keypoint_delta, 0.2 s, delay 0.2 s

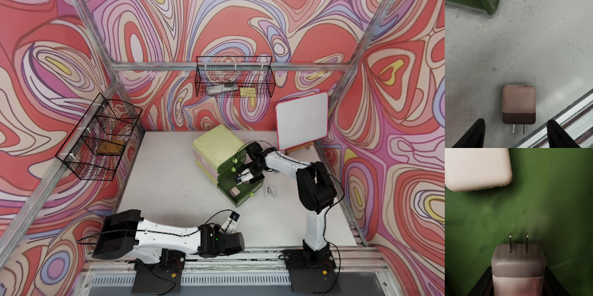R 137 846 494, -24 96 11, -48 -21 85, 41. L 22 827 210, 28 86 42, 82 1 -57, 61. Camera 883, 0 77 64, 100 0 0

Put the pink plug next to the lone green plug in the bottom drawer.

R500500500494497510505503490 L508508507504501497497501502
